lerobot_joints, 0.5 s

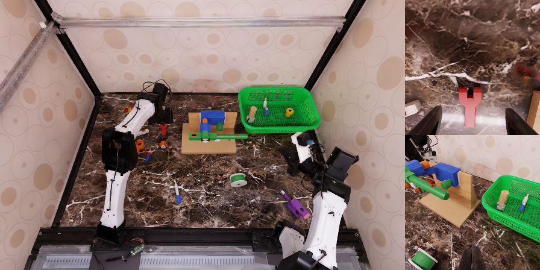R joints -26 52 43 -34 -58 -38, 273 -304 235, 77 52 -36, 56 -83 -1, 0. L joints -15 138 124 -60 -4 -20, 525 181 56, 29 -1 -96, 9 -99 4, 67. Camera -89 -15 912, 53 0 -85, 0 -100 0
{"right_j1.pos": -25.9, "right_j2.pos": 52.4, "right_j3.pos": 43.4, "right_j4.pos": -33.8, "right_j5.pos": -58.1, "right_j6.pos": -37.9, "right_grip.pos": 0, "left_j1.pos": -15.1, "left_j2.pos": 138.5, "left_j3.pos": 123.9, "left_j4.pos": -59.6, "left_j5.pos": -3.5, "left_j6.pos": -19.5, "left_grip.pos": 74}

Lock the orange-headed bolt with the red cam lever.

{"right_j1.pos": -25.9, "right_j2.pos": 52.4, "right_j3.pos": 43.4, "right_j4.pos": -33.8, "right_j5.pos": -58.1, "right_j6.pos": -37.9, "right_grip.pos": 0, "left_j1.pos": -14.8, "left_j2.pos": 142.0, "left_j3.pos": 123.3, "left_j4.pos": -57.8, "left_j5.pos": -3.3, "left_j6.pos": -19.8, "left_grip.pos": 73}
